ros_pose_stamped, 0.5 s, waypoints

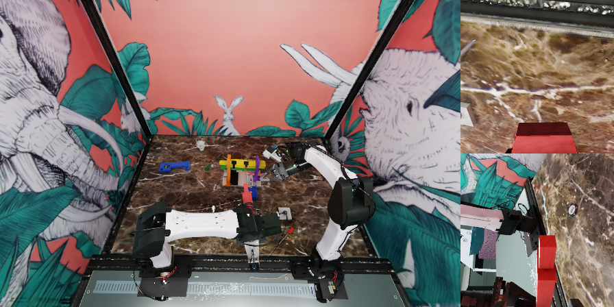R 276 -84 232, -26 91 -34, 47 -18 -86, 42. L 94 -38 118, 22 -19 -96, -4 98 -21, 36. Camera -129 56 874, 64 -1 -77, 1 -100 1
right_pose: {position: {x: 0.2759, y: -0.0843, z: 0.2320}, orientation: {x: -0.768, y: -0.279, z: -0.040, w: 0.575}}
right_gripper: {position: 0.0415}
left_pose: {position: {x: 0.0937, y: -0.0376, z: 0.1183}, orientation: {x: -0.031, y: 0.989, z: -0.101, w: 0.108}}
left_gripper: {position: 0.0359}

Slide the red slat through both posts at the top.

right_pose: {position: {x: 0.2752, y: -0.0816, z: 0.2302}, orientation: {x: -0.768, y: -0.278, z: -0.039, w: 0.575}}
right_gripper: {position: 0.0420}
left_pose: {position: {x: 0.0941, y: -0.0371, z: 0.1272}, orientation: {x: -0.027, y: 0.987, z: -0.109, w: 0.111}}
left_gripper: {position: 0.0223}
